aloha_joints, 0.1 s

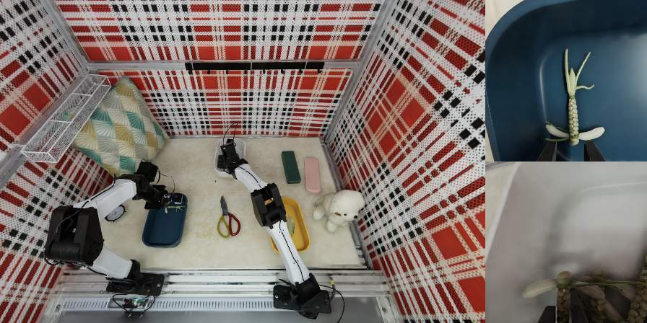R joints 32 155 132 -19 0 26, 588 56 27, 63 39 -67, 22 -92 -33, 10. L joints 0 91 57 -45 11 89, 305 272 58, 16 -19 -97, -99 -1 -16, 18. Camera -72 -103 892, 61 5 -79, 8 -100 0
[-0.008, 1.594, 0.991, -0.790, 0.187, 1.553, 0.21, 0.554, 2.705, 2.304, -0.330, -0.007, 0.446, 0.12]

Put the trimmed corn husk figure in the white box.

[-0.008, 1.594, 0.992, -0.790, 0.187, 1.553, 0.21, 0.549, 2.692, 2.299, -0.341, -0.013, 0.444, 0.23]
